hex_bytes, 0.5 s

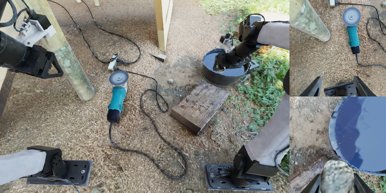R 354 449 516, -7 91 41, 99 2 14, 53. L -273 265 300, 13 89 43, 96 0 -28, 56. Camera 600, -1 79 61, 100 2 0

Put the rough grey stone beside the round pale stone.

9E152690482E7DD7B8A6D800800800800800800648
